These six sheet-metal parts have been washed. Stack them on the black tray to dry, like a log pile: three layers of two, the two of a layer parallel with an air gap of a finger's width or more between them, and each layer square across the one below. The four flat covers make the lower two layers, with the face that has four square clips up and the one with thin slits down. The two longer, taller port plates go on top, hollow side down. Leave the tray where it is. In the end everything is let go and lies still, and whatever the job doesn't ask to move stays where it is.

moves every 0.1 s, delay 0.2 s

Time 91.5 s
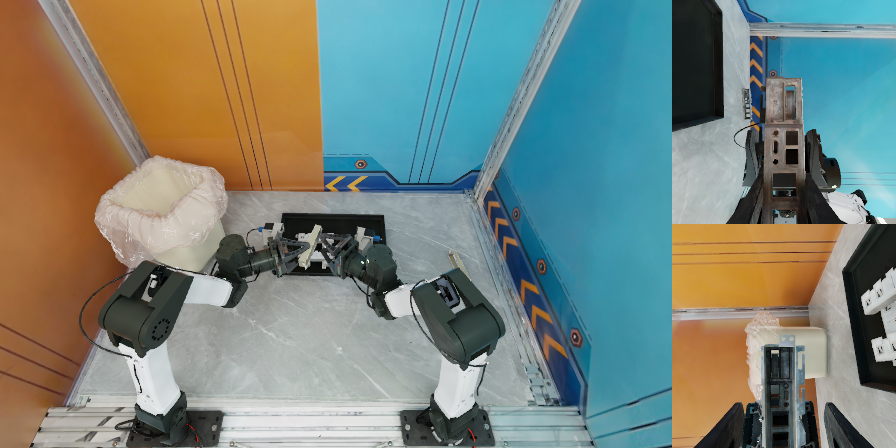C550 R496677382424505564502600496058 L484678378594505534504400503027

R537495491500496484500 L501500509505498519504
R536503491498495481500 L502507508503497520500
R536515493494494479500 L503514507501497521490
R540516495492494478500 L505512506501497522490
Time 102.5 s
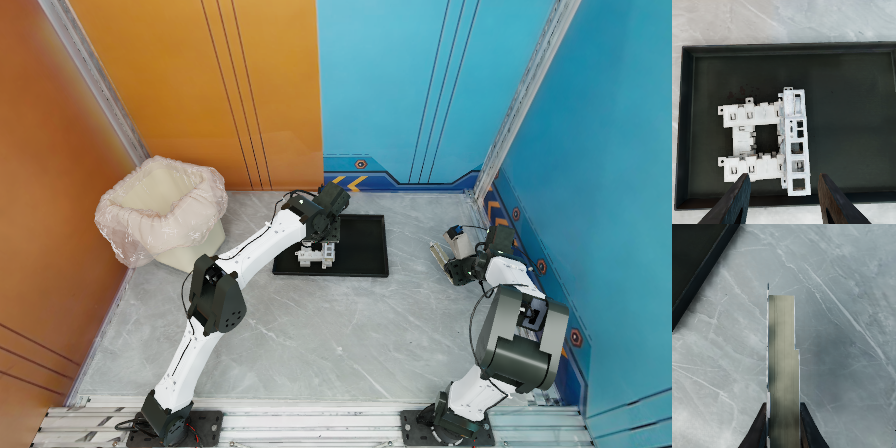C550 R579699377474578556590499543021 L492686397506586551600498492050

R466474503518484499490 L494487490498506496500
R462473502518483499490 L494487490498506496500
R461472503520482499490 L494484492499506495500
R466473503518484499490 L497484494500506495500
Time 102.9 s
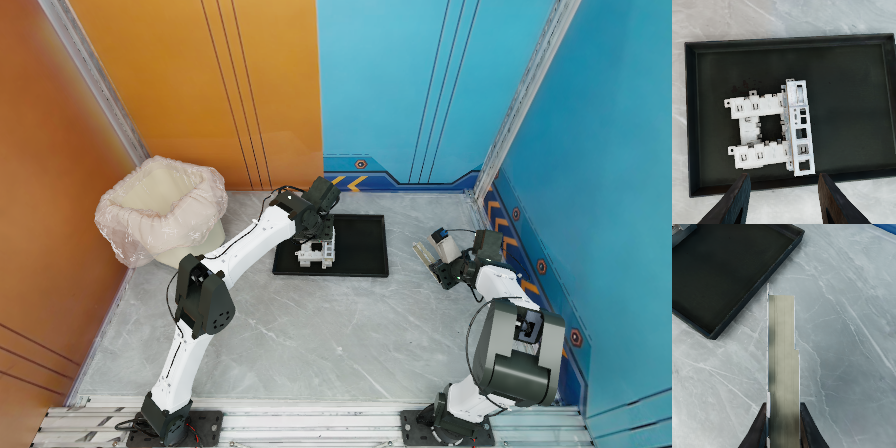C550 R568696376464572560583494556021 L489684395510588547599495488050

R464473502519483500490 L496483495500506495500
R462472502520482500490 L497483495500506495500
R466475501518484500490 L498485495500506495500
R462474501519482500490 L496486493500506495500
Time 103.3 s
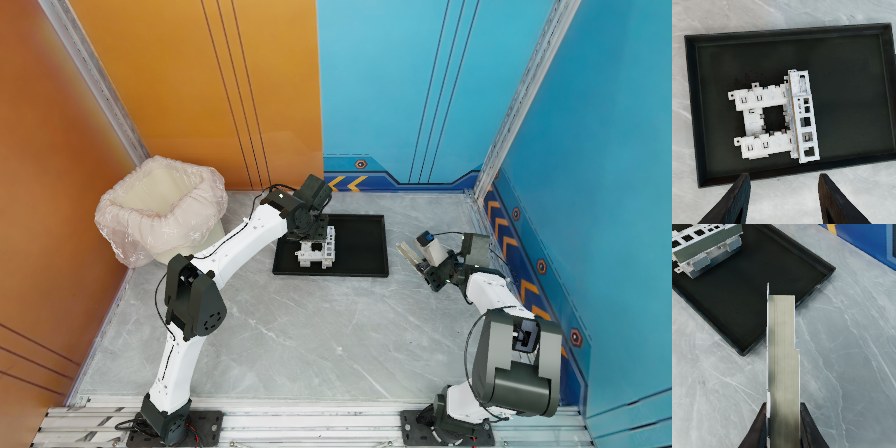C550 R557694376455564562573488567021 L487682393514588544599492485050

R460473501520482500490 L495486492499506495500
R465475501519484500490 L497486494500505496500
R462475499520483501490 L498484495501505495500
R461474500521483501490 L497486492500505496500
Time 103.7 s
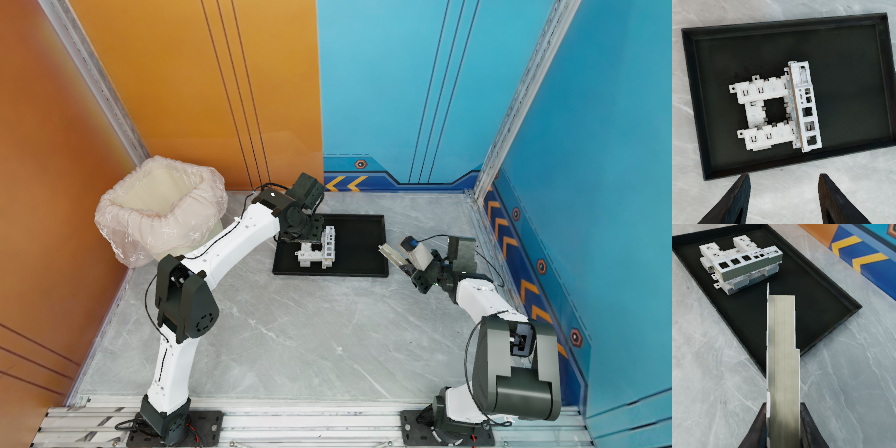C550 R545692374444558559561481577021 L484680391518589541598489482050

R466475501519485501490 L497487492500505496500
R462474500520483501490 L496486492500505495500
R461475500521482501490 L495486490499506495500
R466479500519485501490 L496487491499505496500
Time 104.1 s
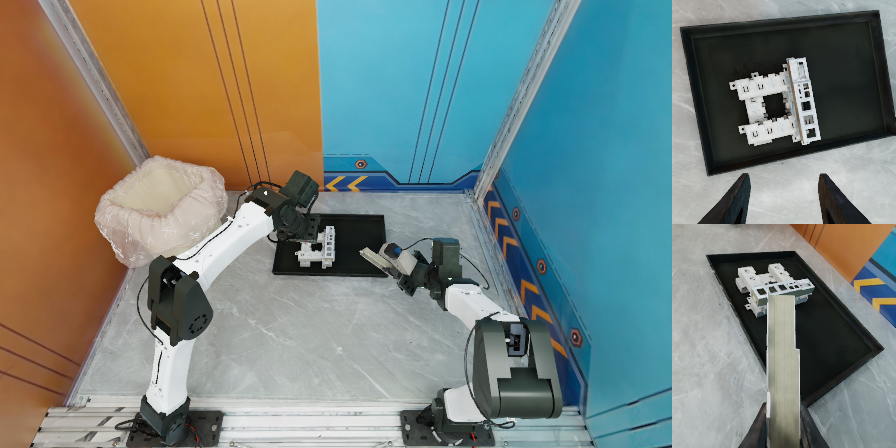C550 R535691373435551557551473582021 L483679389520589540597487479050

R462483499518483501490 L497486490499506496500
R461485499518483501490 L497488487498506496500
R466486499517485501490 L497490487498506496500
R463485498518484502490 L496489486498506496500
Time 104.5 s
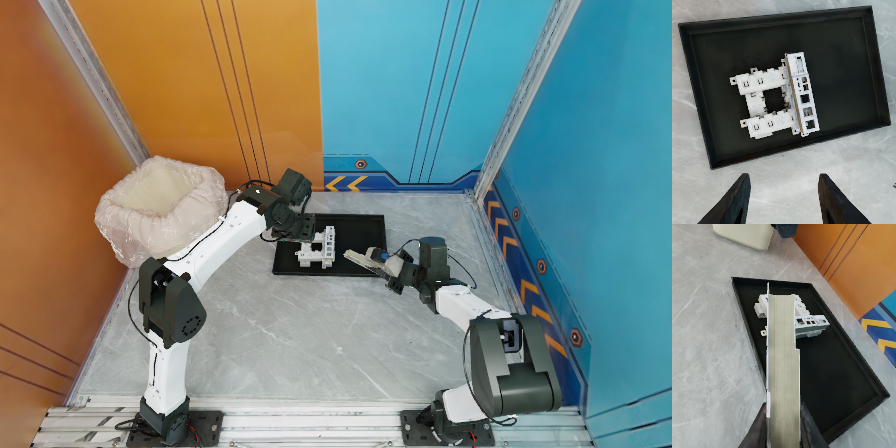C550 R524688372427544552538463585021 L481677387524590537596484477050

R462483499519483502490 L497488484498507495500
R466484500517485502490 L498489486498506496500
R464483499519483502490 L498489482497507495500
R464478502522482503490 L499489480496508494500
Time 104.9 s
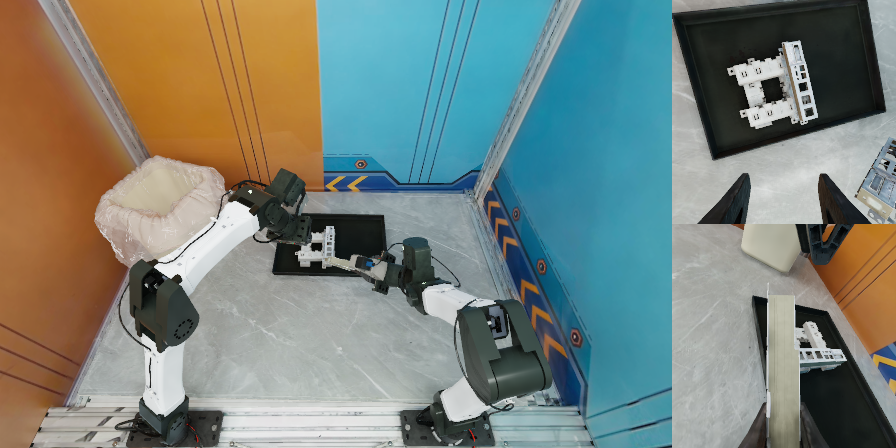C550 R511690369418538542522454586021 L479675383528590533594481473050

R471476504520485503490 L499492483497507495500
R472476503521484503490 L502491480496509494500
R474476502521483504490 L504491477495511493500
R477478503518485503490 L504493479495510494500
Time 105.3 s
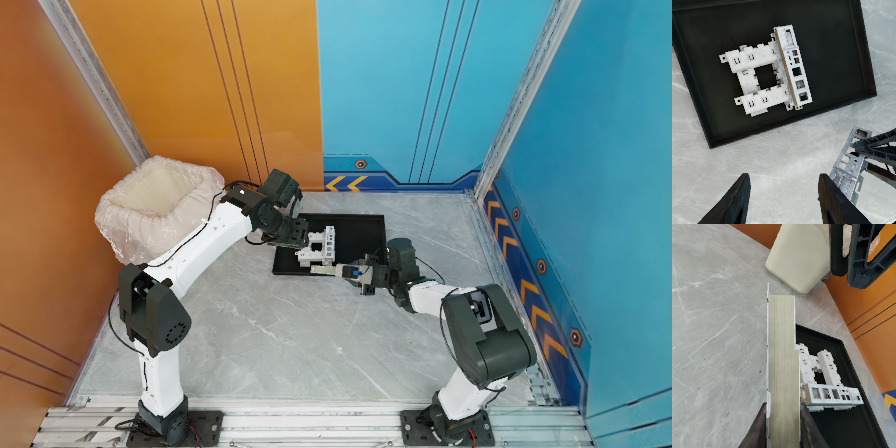C550 R503690368412534534511446583021 L478674379532590529593477470050

R479481502517485503490 L504493478494511493500
R483481501517486503490 L505493479494511492500
R484482501517486503490 L505494478493512492500
R487483500514487503490 L505493481494510492500
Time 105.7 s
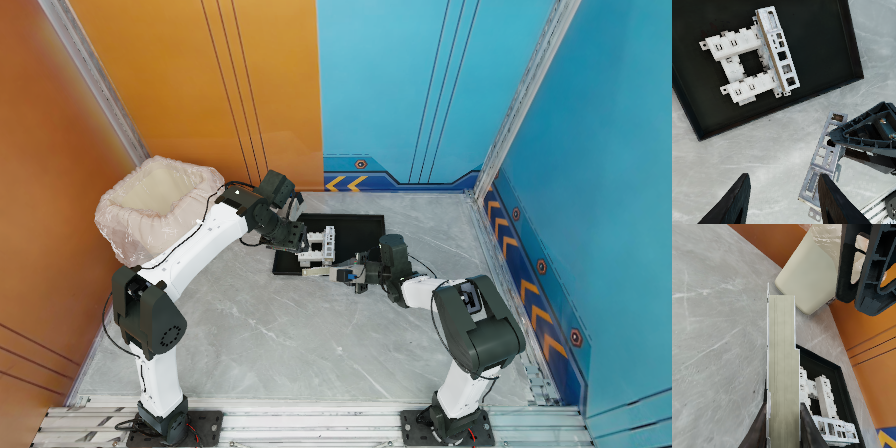C550 R496688368407529524500436577021 L479673374538590520588471464050

R488483500514488503490 L505493482494510492500
R489484501513489503490 L505492483494511492500
R490487500512489502490 L504492483494511492500
R490488500511489502490 L505492483494511492500
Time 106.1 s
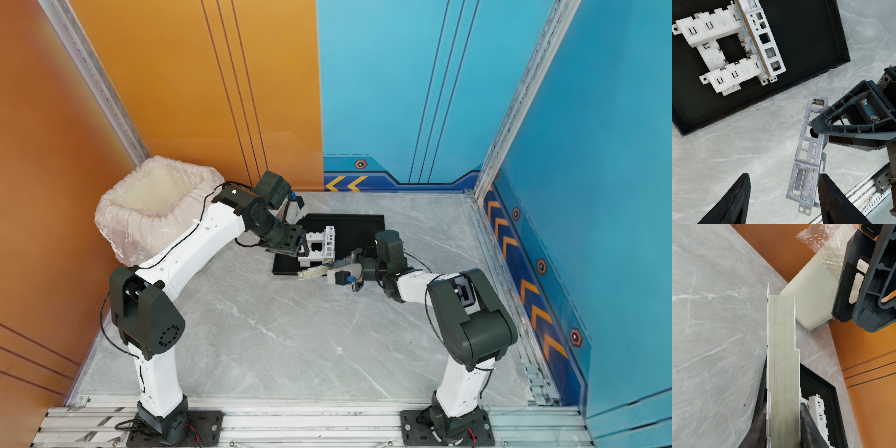C550 R493687368405526518494430571021 L479673371543589513584465460050

R491488499510489502490 L506492485494511492500
R493490499508491502490 L506492488496509493500
R495491498505494501490 L506493493497506494500
R497492499503496501490 L505495495498504495500
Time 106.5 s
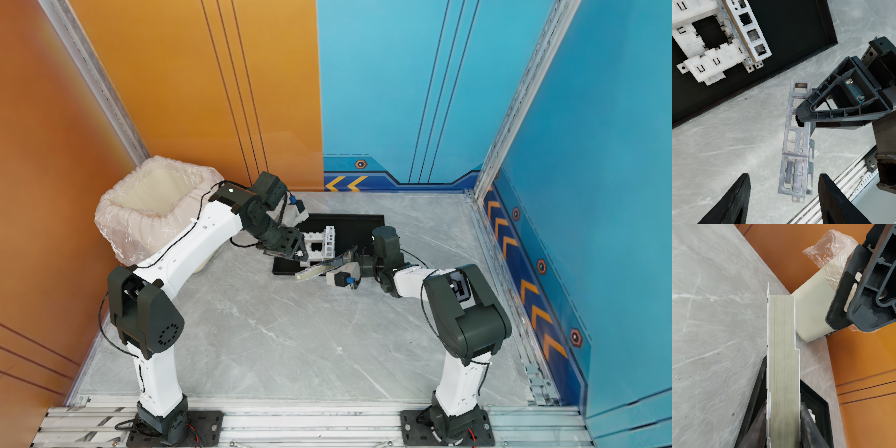C550 R491686368403523511488423563021 L479672366549587503579458455050

R497491500503497501490 L505496497498503496500
R497491501502498501490 L505496498499503497500
R497491501502498501490 L505496498499503497500
R497492501 L504498499499502497500
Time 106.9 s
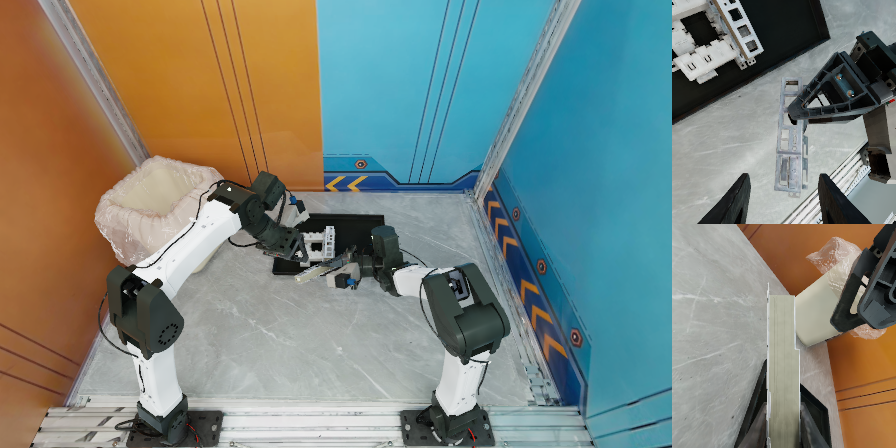C550 R491686368403523509487423562021 L480672366550587502577456454050

R499495500 L503501499
R500497499 L501503500
L501503500
L500503501
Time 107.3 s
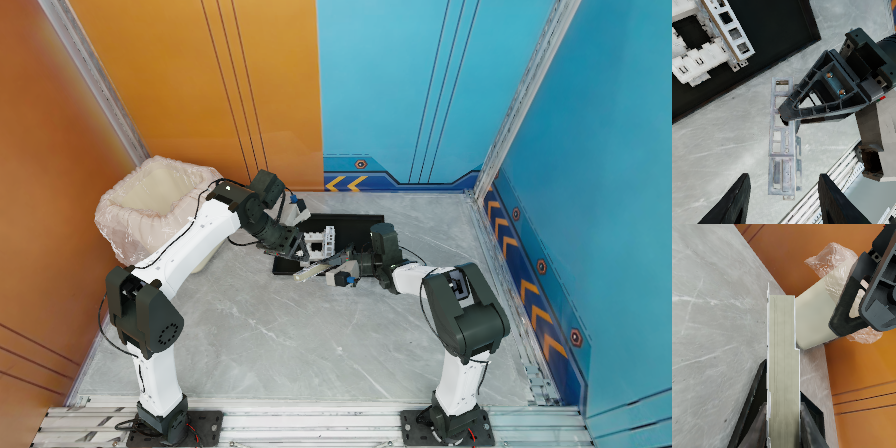C550 R490685368403523508487422561021 L481670365552585501575454453050

R500498500 L500503501
R500498500
R500498500
R500498500
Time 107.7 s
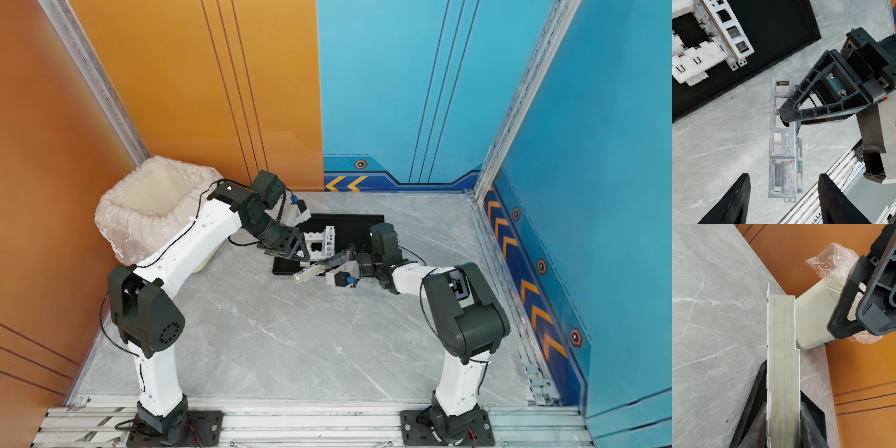C550 R490685368403523508487422561021 L481671365552585500575454453050

R500498500
R500498500
R500498500
R500498500 L503506500499500500500
R500498500 L506511500497500499500
L510518501496500499500
L513521501496500499500
L513519500
L512516499
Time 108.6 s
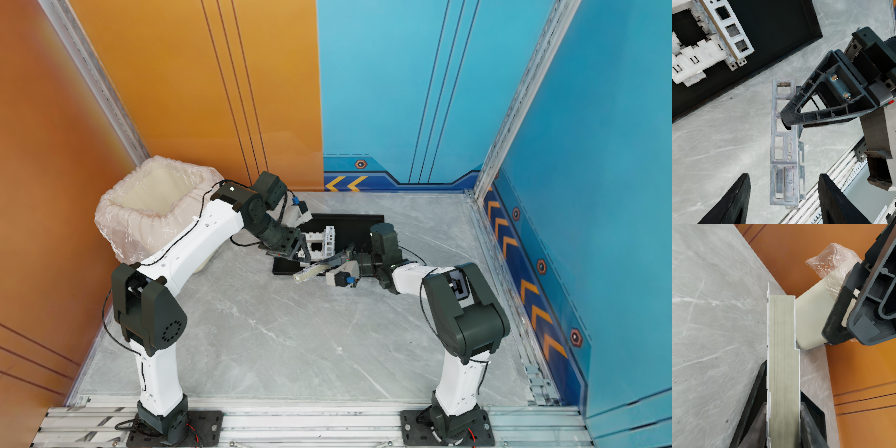C550 R490685368403523508487422561021 L482673366553585498575453454050

L512513497
L512513496
L512512496
L511511497
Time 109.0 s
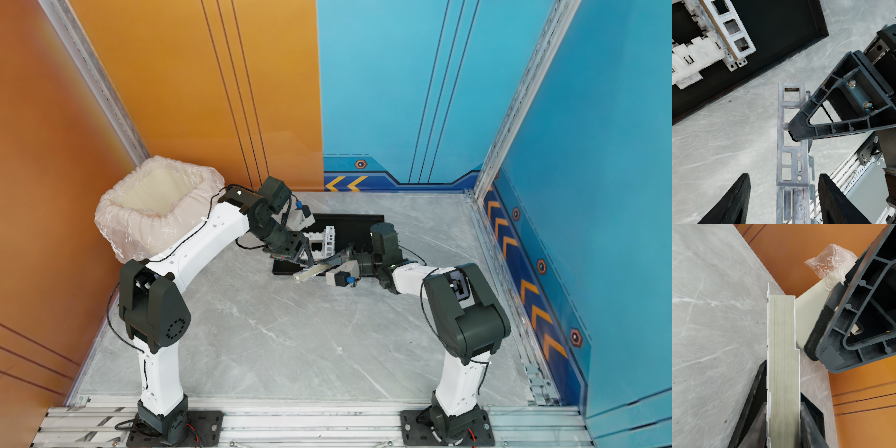C550 R490684368403523508487422561021 L483678366552585497575452455050

L510508497
L509509496
L508509496
L507508496
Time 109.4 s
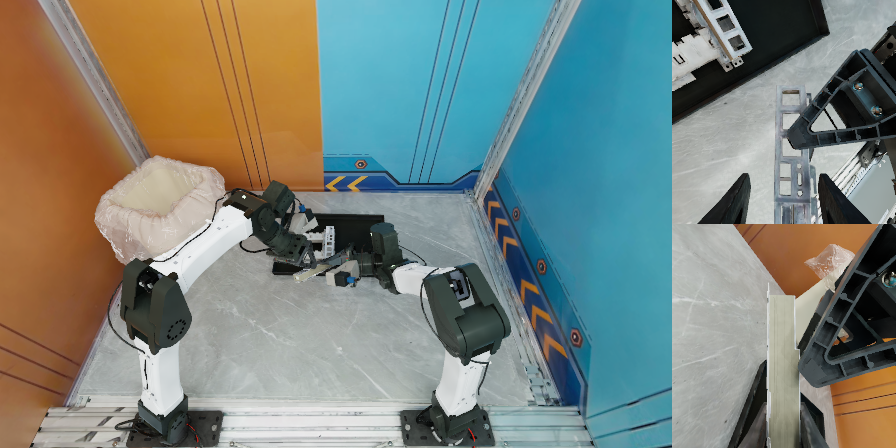C550 R490684368403523508487422561021 L485680366553585497575452455050

L506505496
L506503497
L505503497
L505503496
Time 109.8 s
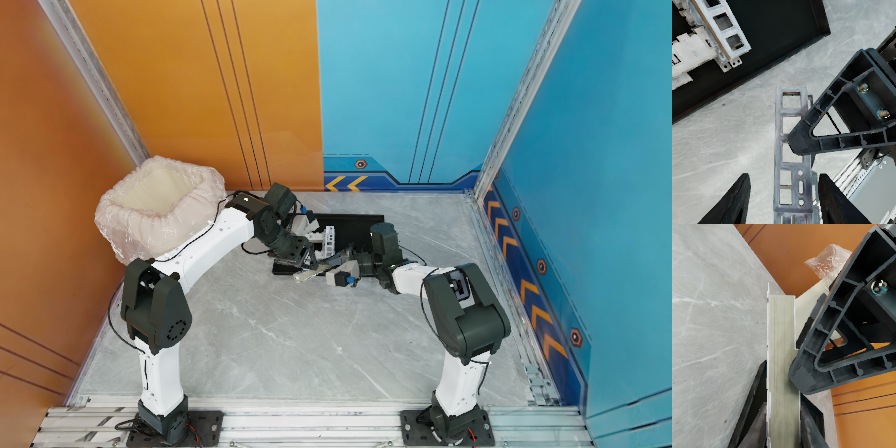C550 R490684368403522508487422561021 L485681366553585497575452455050

L505503496
L504503496
L502501498
hold
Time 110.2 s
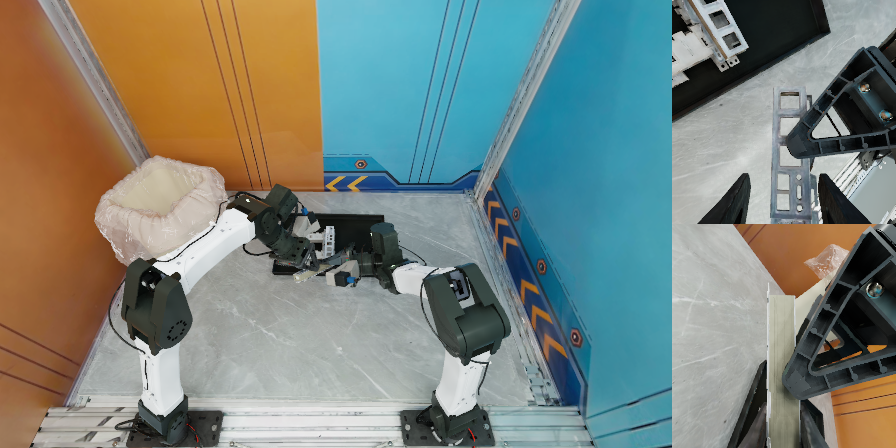C550 R490684368403522508487422561021 L487682365553585496575451455050

L500498501
L500497501
L499498500
L499498500
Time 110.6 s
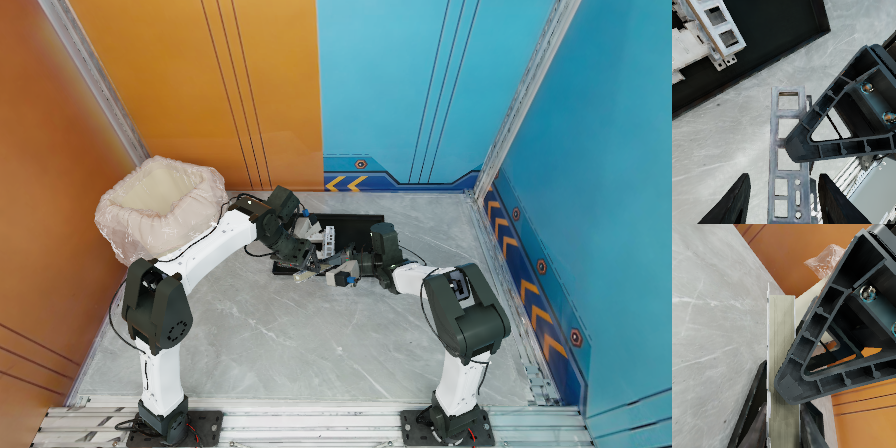C550 R490684368403522508487422561021 L487683365553585496575451455050

L499498500
L499498500
L500498500
L500498500
L500498500501500500470
L500498500501500500470
L499498500501500500484
L498499501501499501493
L498499501501499501493
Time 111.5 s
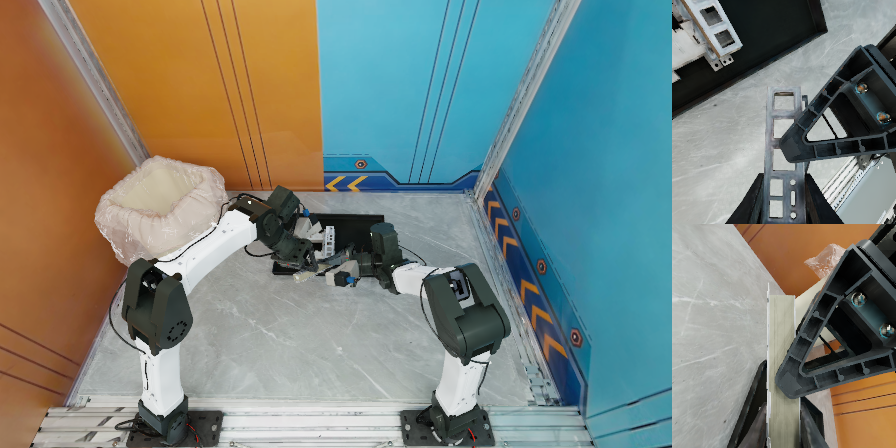C550 R490684368403523508487422561021 L487683365554584496574450456028

L498499501501500501493
L498499501
L498499501
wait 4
R501501500500500500538
R500501500500500500538
R500501500500500500526
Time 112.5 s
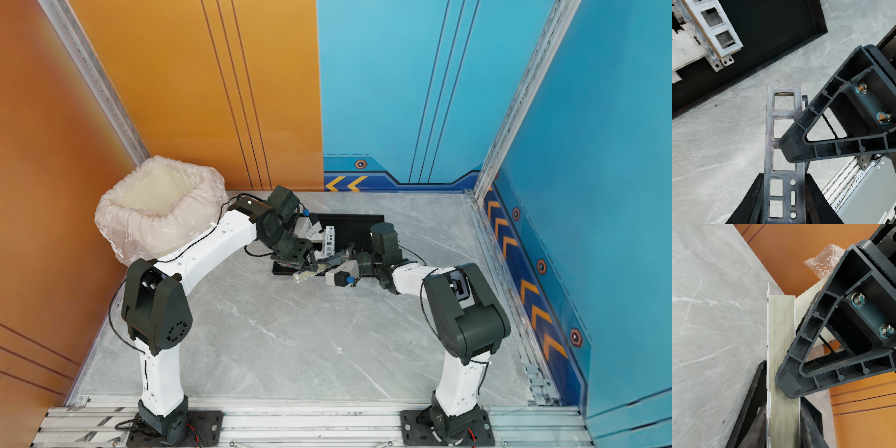C550 R490684368403522508487421560033 L487683365553585497575452455028

L502498498
L503497498
L503498499
R507497496 L496502503
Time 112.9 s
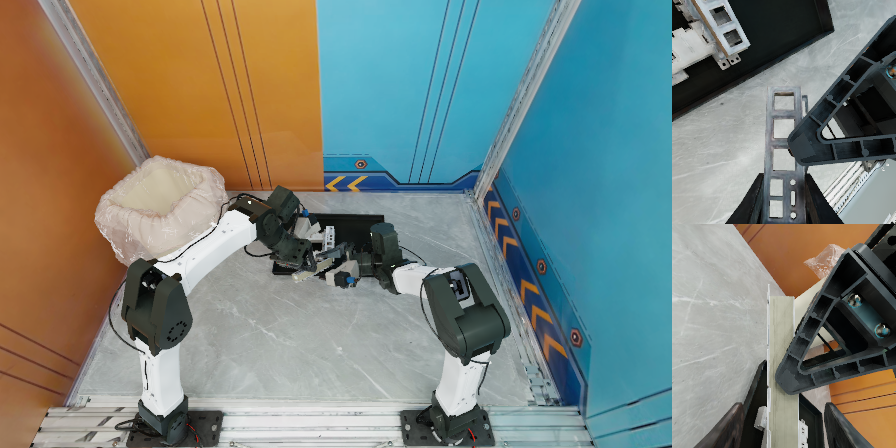C550 R490684368403522508487421560058 L486683365552586497576453455028

R513492492 L489506507
R520486487 L483505514503496501490
R525481485 L477505521506492503490
R534485486498502499500 L478495527511487506490
R539492487494505498500 L479484534515484508490
